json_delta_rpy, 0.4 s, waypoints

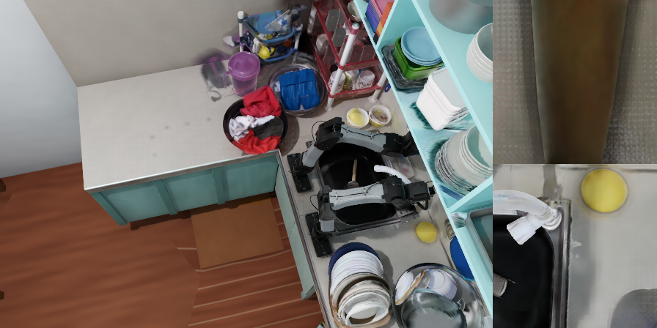R 283 -196 463, 48 1 -88, 3 -100 0, 92. L 522 -6 534, 100 -1 -4, -2 -100 -3, 23. Camera -430 -580 1964, 10 42 -90, 97 -23 0

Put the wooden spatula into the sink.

{"right": {"position": {"x": 0.0, "y": 0.1, "z": 0.2}}, "left": {"position": {"x": -27.1, "y": -0.3, "z": 31.7}, "rotation": {"roll": -1.4, "pitch": -3.9, "yaw": 0.0}, "grip": 0.00}}
